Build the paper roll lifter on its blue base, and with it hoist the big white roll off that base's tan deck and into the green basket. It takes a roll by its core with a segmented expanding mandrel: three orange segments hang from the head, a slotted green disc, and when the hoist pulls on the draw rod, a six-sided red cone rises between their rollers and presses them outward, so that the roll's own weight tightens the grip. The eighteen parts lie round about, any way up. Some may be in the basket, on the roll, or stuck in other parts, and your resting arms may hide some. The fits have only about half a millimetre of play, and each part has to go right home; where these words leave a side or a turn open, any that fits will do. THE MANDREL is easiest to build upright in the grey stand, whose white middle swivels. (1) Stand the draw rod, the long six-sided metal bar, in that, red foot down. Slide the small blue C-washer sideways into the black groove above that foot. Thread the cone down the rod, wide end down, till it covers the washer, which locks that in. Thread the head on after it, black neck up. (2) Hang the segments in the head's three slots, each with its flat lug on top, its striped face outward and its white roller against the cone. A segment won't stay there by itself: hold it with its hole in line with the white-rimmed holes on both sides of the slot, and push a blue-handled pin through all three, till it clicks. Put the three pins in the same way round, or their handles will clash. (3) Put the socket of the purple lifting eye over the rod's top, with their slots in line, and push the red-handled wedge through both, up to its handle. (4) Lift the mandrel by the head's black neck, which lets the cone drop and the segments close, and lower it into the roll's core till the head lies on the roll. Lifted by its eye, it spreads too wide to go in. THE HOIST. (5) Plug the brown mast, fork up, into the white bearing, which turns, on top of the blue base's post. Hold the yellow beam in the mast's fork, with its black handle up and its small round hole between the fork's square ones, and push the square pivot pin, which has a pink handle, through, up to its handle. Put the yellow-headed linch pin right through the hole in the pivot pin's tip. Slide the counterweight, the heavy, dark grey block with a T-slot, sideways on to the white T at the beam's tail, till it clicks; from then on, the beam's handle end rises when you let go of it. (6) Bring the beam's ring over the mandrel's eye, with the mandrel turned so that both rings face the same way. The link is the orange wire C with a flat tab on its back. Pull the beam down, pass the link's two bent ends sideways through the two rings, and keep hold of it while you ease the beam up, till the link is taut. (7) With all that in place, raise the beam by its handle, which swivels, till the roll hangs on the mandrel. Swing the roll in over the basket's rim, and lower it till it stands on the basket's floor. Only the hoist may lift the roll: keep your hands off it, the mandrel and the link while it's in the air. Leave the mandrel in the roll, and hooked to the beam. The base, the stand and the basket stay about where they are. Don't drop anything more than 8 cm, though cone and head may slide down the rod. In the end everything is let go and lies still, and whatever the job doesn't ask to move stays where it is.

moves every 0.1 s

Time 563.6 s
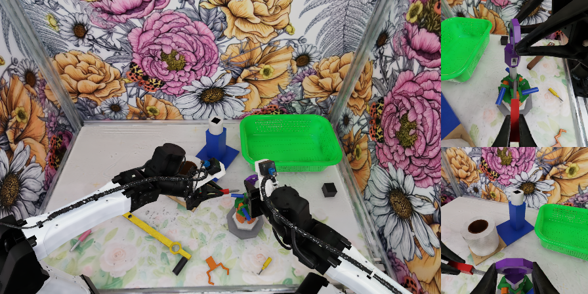C550 R527656347464530588593503537037 L506666343584551516519500402008

R500506501
R499508500498499498490
R499509500497499498490
R498510500497499498490
R498512500497499497490
R498513500496499497490
R498515500496499497490
R498516500496499496490
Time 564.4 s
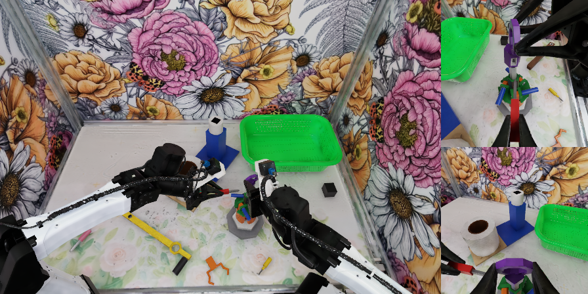C550 R527656347464529589593503537037 L506666343584551516519500402008

R498517500495499496490
R499517500495499496490
R499517500495499496490
R498517500495499496490
R498517500495499496490
R498517500495499496490
R499517500495499496490
R499517500495499496490
R498517500495499496490
R500504499497499497490
R502490498499500499490
R502488498
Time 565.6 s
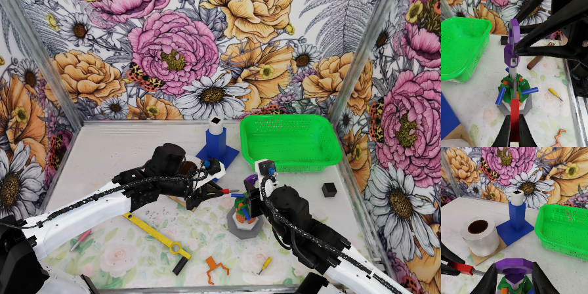C550 R527656347464530588593502537037 L506666343584551516519500402008

R502485498
R493481495499495501490
R485470493502489505490
R485468493504490507490
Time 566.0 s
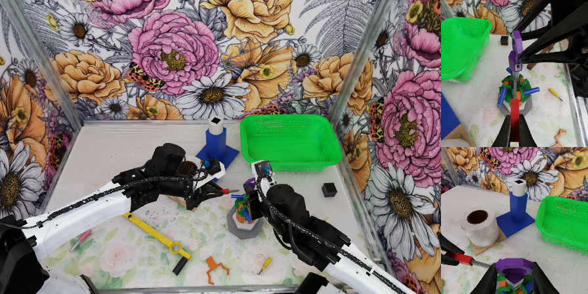C550 R526659346464538585592500539037 L506666343584551516519500402008

R489467494505488508490
R491466494505487507490
R491466493505484507490
R490465491505482507490
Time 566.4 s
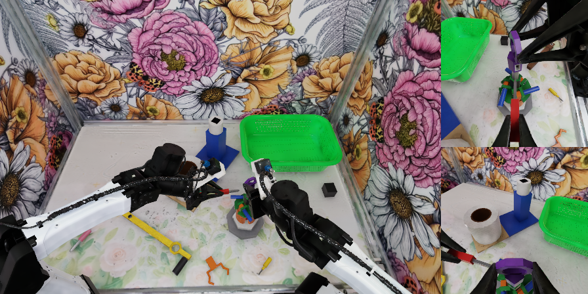C550 R526659347460539583590500544037 L506666343584551516519500402008

R489465490505481506490
R488465489505480506490
R488464488505480506490
R488463487506480506490
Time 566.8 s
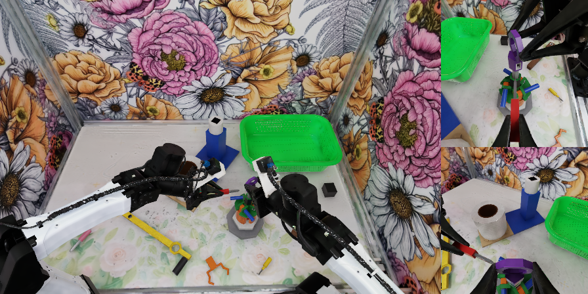C550 R527659347450542576584501554037 L506666343584551516519500402008

R487461488507480506490
R486459488508479507490
R489460491509483507490
R491461493509487507490
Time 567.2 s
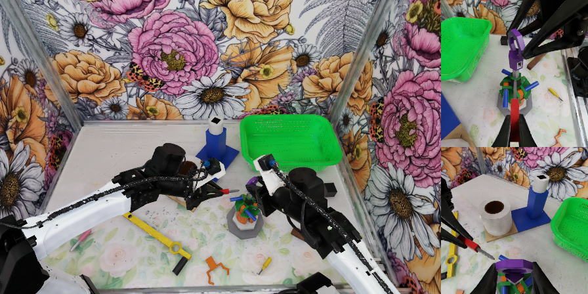C550 R527659347443544570578502562037 L506666343584551516519500402008

R493461495510491507490
R495462498510494506490
R496463499510495506490
R498463500510496505490
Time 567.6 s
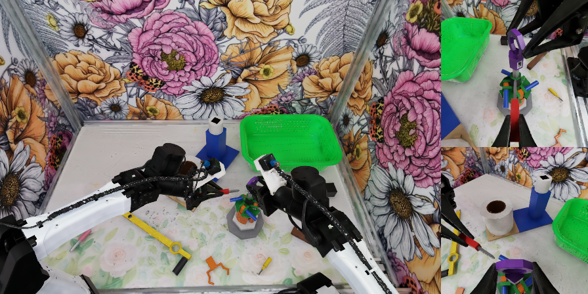C550 R528659347441544568577502564037 L506666343584551516519500402008

R497463500510496505490
R496463499510496505490
R496463499510497505490
R496463499510497505490
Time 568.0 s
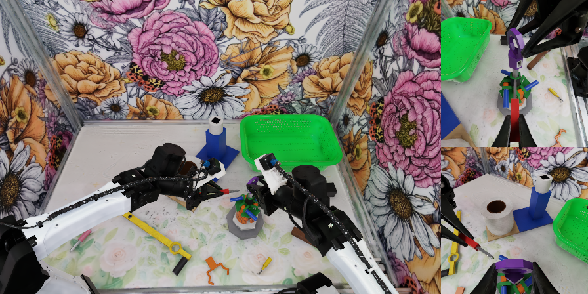C550 R528659347441544568576503565037 L506666343584551516519500402008

R496463499510497505490
R496463499510497505490
R496464499511497505490
R496464500511497506490
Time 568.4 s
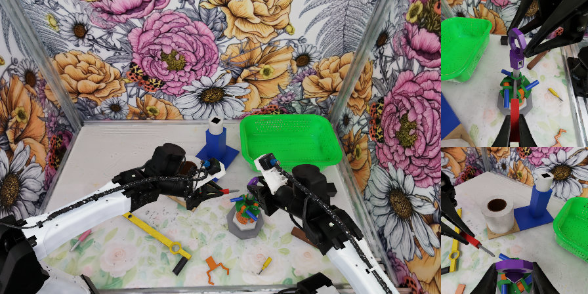C550 R528659347441546567576502565037 L506666343584551516519500402008

R496465501511498506490
R496465502511498507490
R495466503512499507490
R495467503512499507490
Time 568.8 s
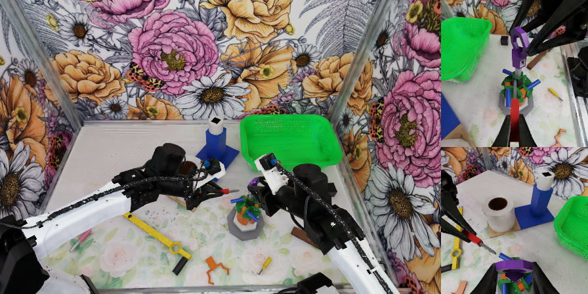C550 R528656346440544566575503566037 L506666343584551516519500402008

R495467504512499507490
R498484505507500503490
R500534508491502495490
R501561512481503491490
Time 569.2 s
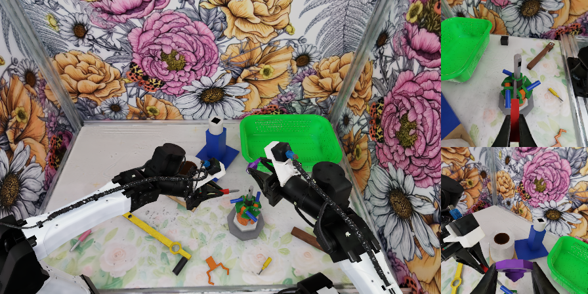C550 R526637345433521572573496569037 L506666343584551516519500402008

R503557508482504491490
R505540501488503494490
R505522497493502496490
R505511496496502497490
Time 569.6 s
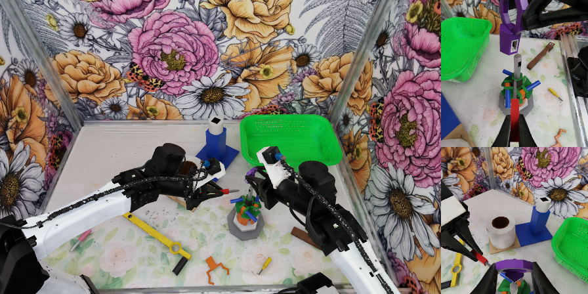C550 R526648348436533569574501568037 L506666343584551516519500402008

R503505497
R502502498
hold
hold
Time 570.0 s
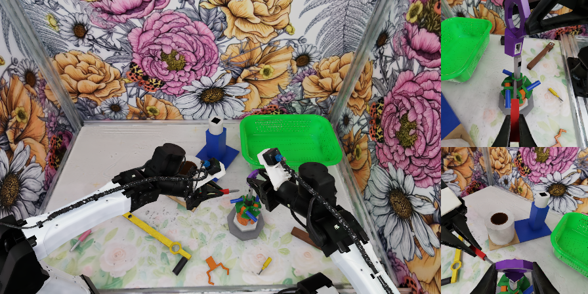C550 R527650347438536569575501566037 L506666343584551516519500402008

R499498500
R499497500
R499497500
R501504498498500499490
R502512497494500497490
R502511497495500497490
R501507497495500497490
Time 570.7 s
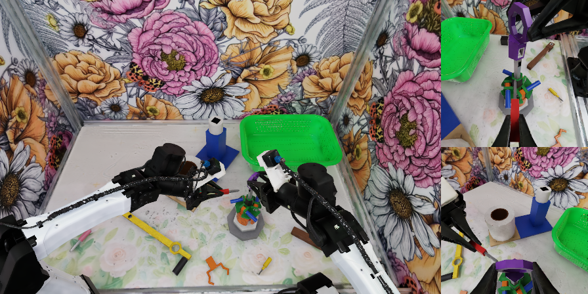C550 R528652346439540568575502566037 L506666343584551516519500402008

R499502498496499496490
R497492500498499497490
R495485503500498498490
R496489502
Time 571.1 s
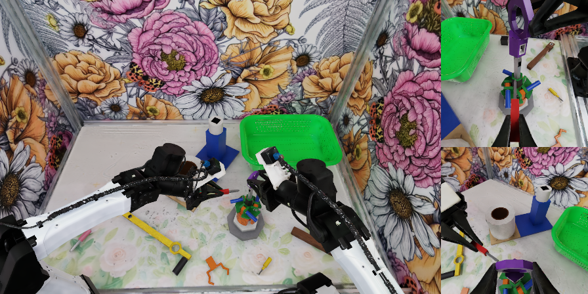C550 R527650346439542567575502566037 L506666343584551516519500402008

R498494501
hold
hold
R498496501501499500490
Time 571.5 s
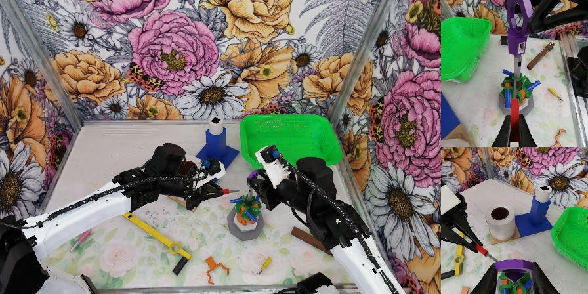C550 R527650346439543567575502567037 L506666343584551516519500402008

R498494501502499500490
R498497501
R498500501
R498503501
R498507501
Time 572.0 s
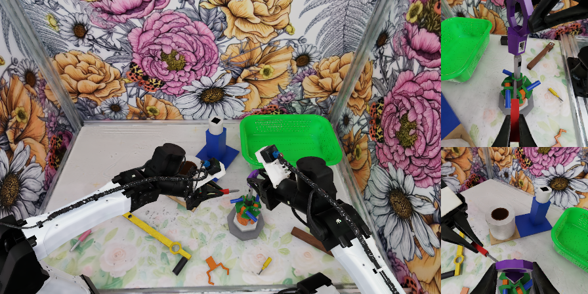C550 R527650346439543567574501567037 L506666343584551516519500402008

R498508501
R498507501
R498502501
R498500502
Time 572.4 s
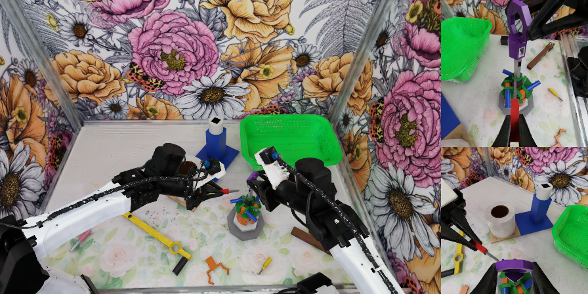C550 R527652346439544567575502567037 L506666343584551516519500402008

R498500502
R498500502
hold
hold
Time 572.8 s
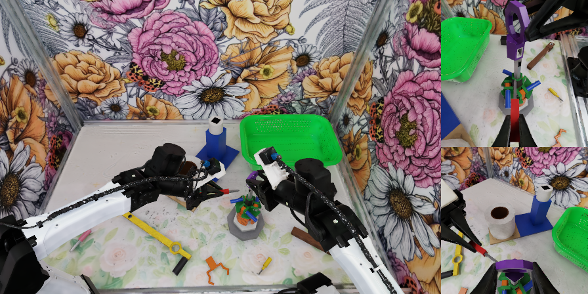C550 R527651347439542567574501567037 L506666343584551516519500402008

hold
hold
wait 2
R500502500498501499490
R499503501497502499490
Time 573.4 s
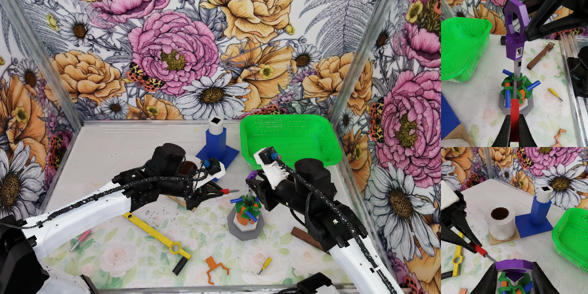C550 R526651347439542567574501567037 L506666343584551516519500402008

R500504501497502499490
R501504501498502499490
R502504501
R501505500
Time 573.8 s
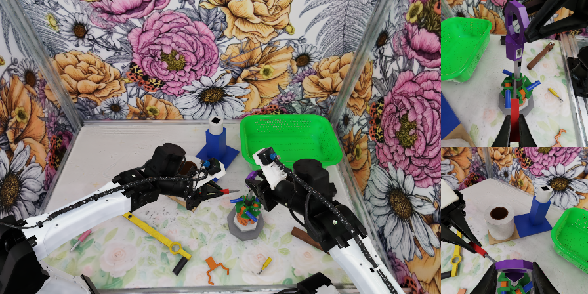C550 R526651347440542568574499567037 L506666343584551516519500402008

R501506500
R501508500
R501509500
R501510500497501500490
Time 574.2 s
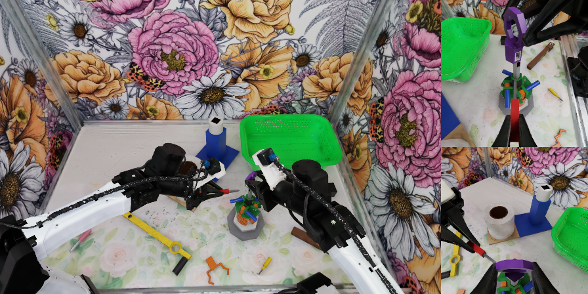C550 R526653347440542568575499567037 L506666343584551516519500402008

R501511499496501500490
R501511498495501500490
R501511498495501499490
R502511498495501499490
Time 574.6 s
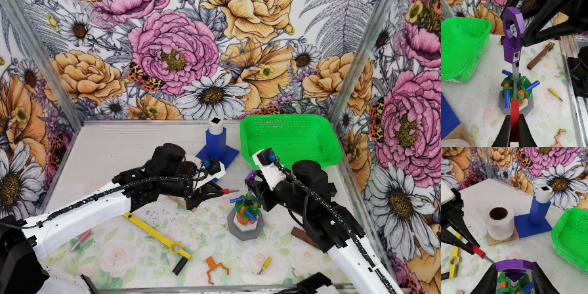C550 R526653347440541568575499567037 L506666343584551516519500402008

R502511498495501499490
R502511498495501499490
R502511498495501499490
R502511498495501499490
R502509498496501499490
R502508498496500499490
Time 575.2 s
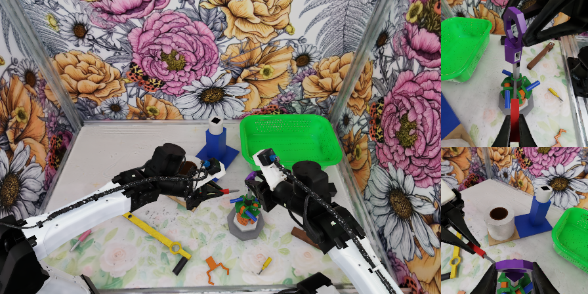C550 R526653347440541568575500566037 L506666343584551516519500402008

R502508498496500499490
R501508498497500499490
R501508497497500499490
R500500500500500500490
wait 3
R501498498498500499490
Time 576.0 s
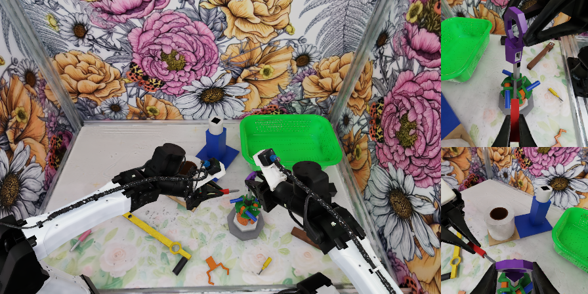C550 R526653347440541568575500566037 L506666343584551516519500402008

R502495497497500498490
R502490497497500498490
R501486499
R500484501
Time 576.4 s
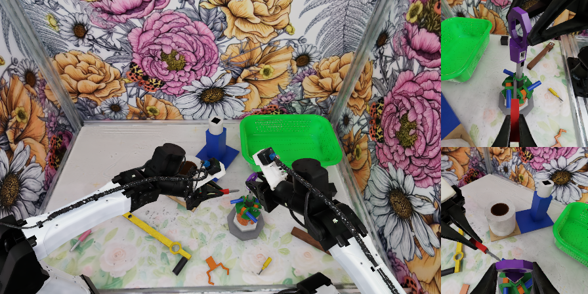C550 R526653346441546566575502566037 L506666343584551516519500402008

R499483503503500501490
R499483503505500502490
R499483503505500502490
R499483503505500502490
R499483503505500502490
R499483503505500502490
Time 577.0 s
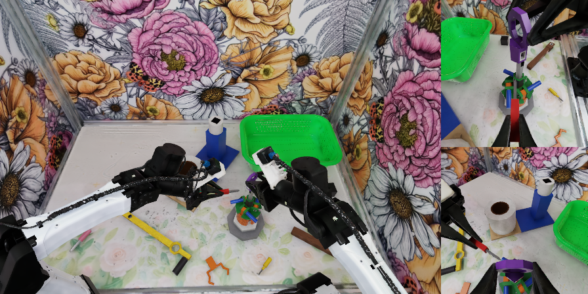C550 R526653346441548565575502566037 L506666343584551516519500402008

R499483503505500502490
R499483503506500502490
R499483503506500502490
R499484503506500502490
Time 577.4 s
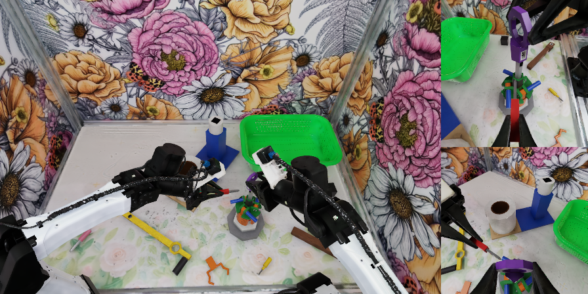C550 R526652346441548565575503566037 L506666343584551516519500402008

R499485503506500502490
R499489503505499502490
R499492503504499502490
R499492503504500501490
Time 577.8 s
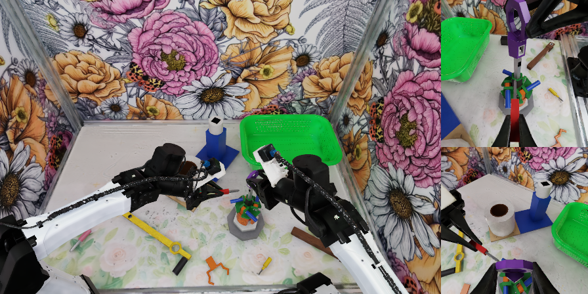C550 R527651347441546566575502566037 L506666343584551516519500402008

R498494502503499501490
R498496501
R500497501
R499499499
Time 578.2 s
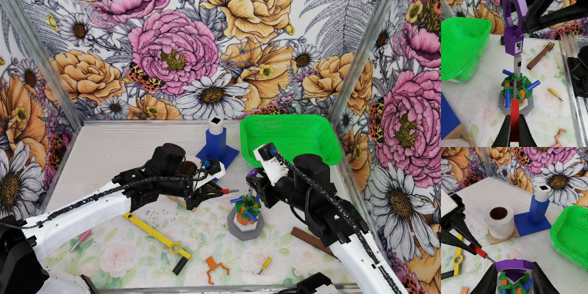C550 R527649347441544567575501566037 L506666343584551516519500402008

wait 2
R499501499
R498502499
R499503499
R499504499
R500506499499500499490
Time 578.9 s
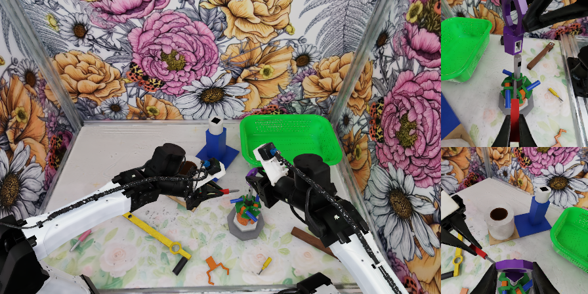C550 R526649347440544567575501566037 L506666343584551516519500402008

R500507499
R500509499
R500510499
R500510499
R501510499
R500511499497500498490
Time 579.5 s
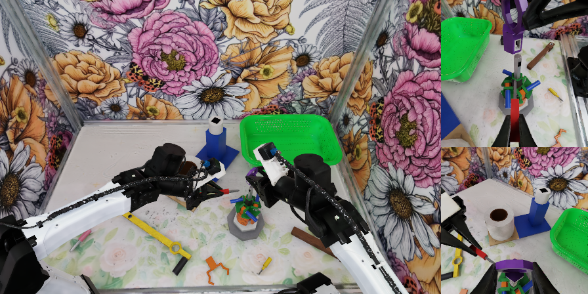C550 R526649347440543568575500566037 L506666343584551516519500402008

R500512499497500498490
R500510499
R501509499
R501505499
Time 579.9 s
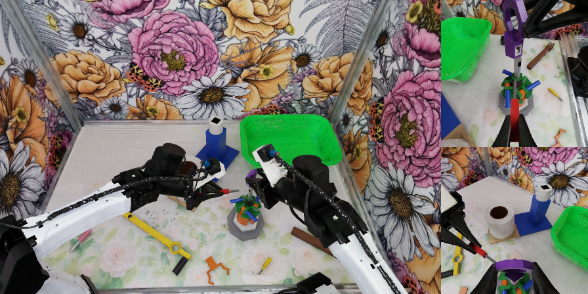C550 R526650347440545567575500566037 L506666343584551516519500402008

R501504499
R501503499
R501503499
R501502499
R501502499
hold
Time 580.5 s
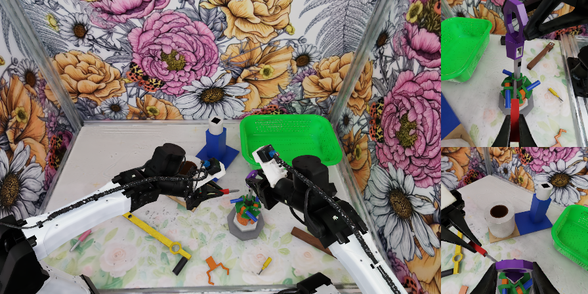C550 R526651347441545566575501566037 L506666343584551516519500402008

hold
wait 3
R500499501
R500500502501500501490
R501501502
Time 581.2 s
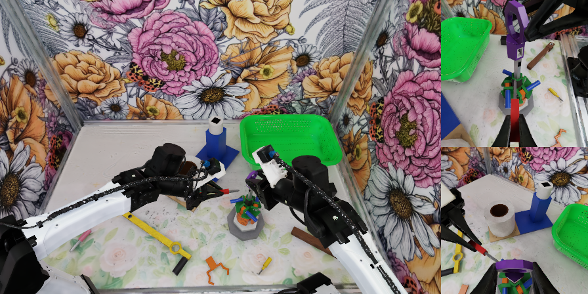C550 R526652347441546566575501567037 L506666343584551516519500402008

R501502502
R500501503
R499499502503500502490
R499499503503500502490
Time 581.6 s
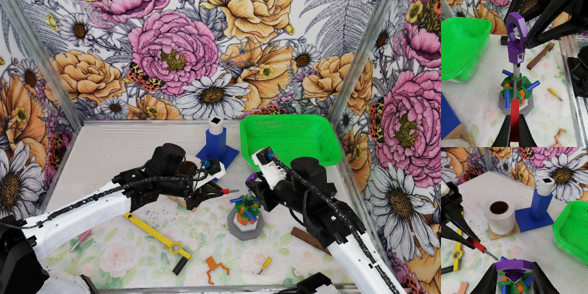C550 R526654347441548565575501567037 L506666343584551516519500402008

R499499503504500502490
R500498503503500502490
R500500502503500502490
R499497503503500502490
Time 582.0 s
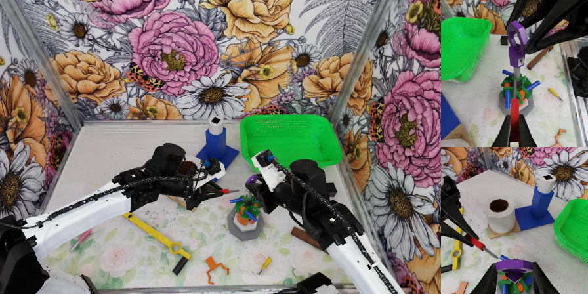C550 R527656346441548565575501567037 L506666343584551516519500402008

R499496503503500502490
R499493503503500502490
R499493503503500502490
R499493503503500502490
R499493503503500502490
R499494503503500502490
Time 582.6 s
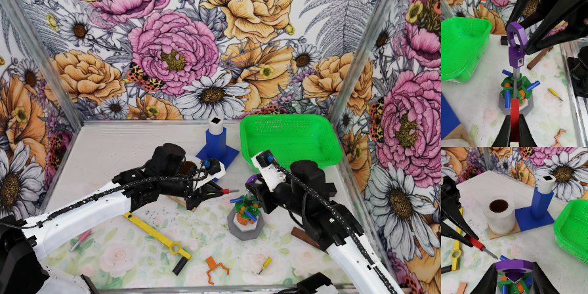C550 R526656347441547566575501567037 L506666343584551516519500402008

R499495502
R499497501
hold
hold
